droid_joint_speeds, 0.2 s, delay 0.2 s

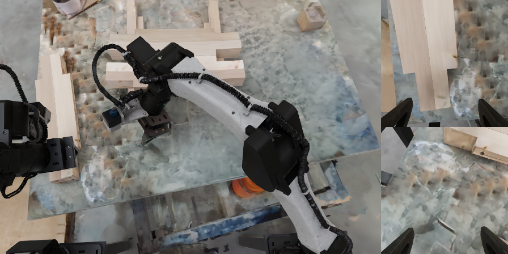R joints 43 140 127 -68 -34 -76, 302 116 87, -29 49 -82, 85 53 1, 82. L joints 0 66 45 -51 2 -7, 234 295 101, 30 -4 -95, 11 -99 8, 82. Camera 56 6 723, 36 -4 -93, -4 -100 3

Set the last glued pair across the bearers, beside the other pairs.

[0.00, -0.01, -0.02, 0.03, -0.01, 0.01, 0.12, 0.02, -0.03, -0.08, 0.04, 0.00, -0.04, 0.12]
